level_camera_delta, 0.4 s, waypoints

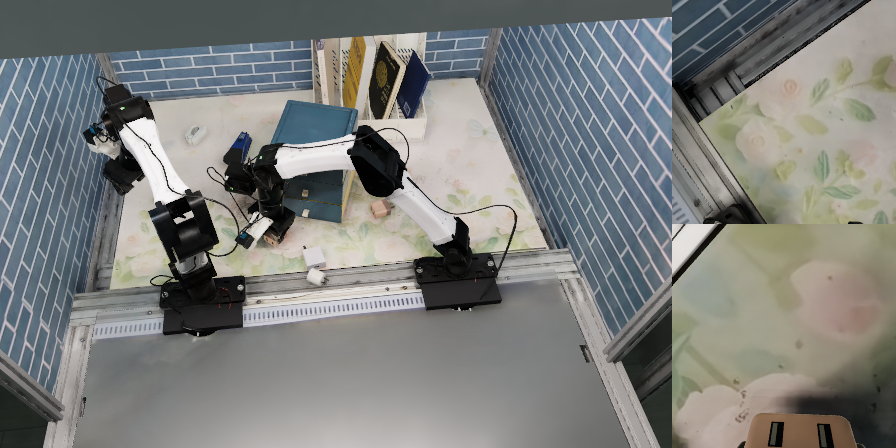R -160 1105 817, -4 100 -8, -81 1 58, 41. L -455 896 808, -38 92 12, 47 8 88, 57. Camera 1150, 0 79 61, 100 0 0

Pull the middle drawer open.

R603438477506487508488 L593532541504534504490
